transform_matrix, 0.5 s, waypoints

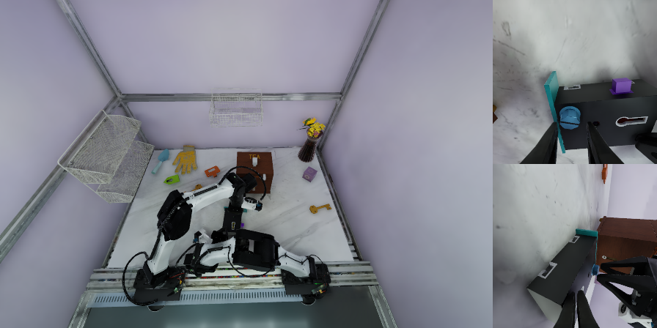R 185 42 51, 88 -24 -42, 41 -10 91, 1. L 273 -19 69, 0 -1 -100, -98 19 0, 29. Camera -109 -49 904, 63 -2 -78, -3 -100 0
right matrix: 0.262 0.405 0.876 0.185 0.965 -0.101 -0.242 0.042 -0.009 0.909 -0.417 0.051; gripper: 0.001
left matrix: -0.191 -0.982 0.003 0.273 -0.982 0.191 -0.009 -0.019 0.009 -0.004 -1.000 0.069; gripper: 0.029

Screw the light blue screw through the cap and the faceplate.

right matrix: 0.284 0.468 0.837 0.177 0.958 -0.115 -0.261 0.039 -0.026 0.876 -0.481 0.022; gripper: 0.002
left matrix: 0.461 -0.887 0.005 0.276 -0.887 -0.461 0.001 -0.020 0.002 -0.004 -1.000 0.063; gripper: 0.000
